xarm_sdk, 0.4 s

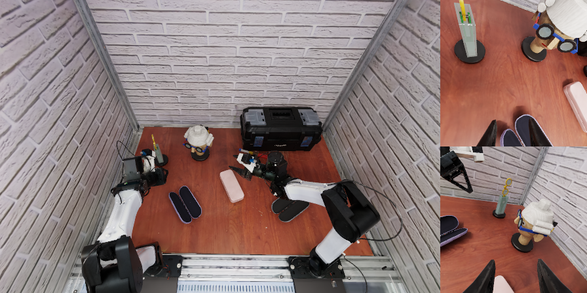R 363 5 195, 44 89 -15, 86 -37 34, 47. L 328 314 153, 69 -23 -68, 1 -94 33, 34. Camera -116 73 900, 62 -1 -78, 1 -100 2
right.set_servo_cartesian([363.1, 4.9, 195.4, 114.0, -68.4, 131.1])
right.set_gripper_position(431)
left.set_servo_cartesian([328.2, 313.7, 153.0, 154.1, -40.5, 18.1])
left.set_gripper_position(316)

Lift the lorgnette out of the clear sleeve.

right.set_servo_cartesian([391.2, -12.1, 200.2, 110.3, -65.3, 142.5])
right.set_gripper_position(422)
left.set_servo_cartesian([402.1, 357.2, 209.1, 173.1, -72.0, 18.5])
left.set_gripper_position(309)
